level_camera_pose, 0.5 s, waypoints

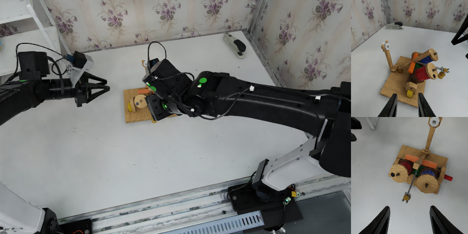R -47 533 390, -39 75 53, 85 8 52, 57. L -219 534 455, 84 35 41, 45 -4 -89, 29. Camera 712, 0 84 54, 100 0 0
R488633347461575553585508552057 L445633364584535541545496411029

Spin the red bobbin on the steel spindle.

R474639353489579561599503513057 L423629335557549566576498436029
